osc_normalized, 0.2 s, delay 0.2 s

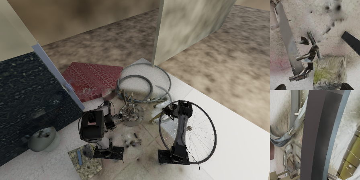R 497 -257 169, 61 43 -66, -35 -60 -72, 19. L 208 263 375, -5 -3 -100, -89 -46 6, 68. Camera -120 32 1276, 62 4 -78, 6 -100 0

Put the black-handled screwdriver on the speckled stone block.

[-0.050, 0.049, -0.080, -0.023, 0.012, 0.032, 1.00, 0.037, -0.158, -0.022, 0.005, 0.004, -0.211, -0.49]
